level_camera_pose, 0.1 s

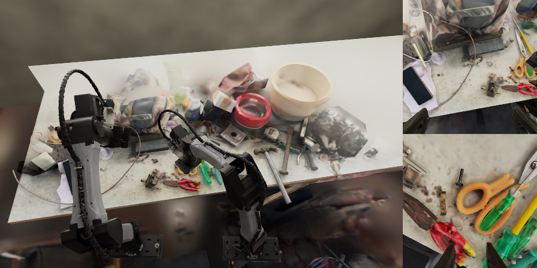R -42 908 451, -10 99 7, 70 2 71, 36. L -281 665 440, -1 87 49, 100 2 -2, 93. Camera 972, 1 82 57, 100 -2 0
R489727363490599507570502571036 L430666360499587549600502498093

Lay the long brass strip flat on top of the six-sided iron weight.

R484729363491599508573501569037
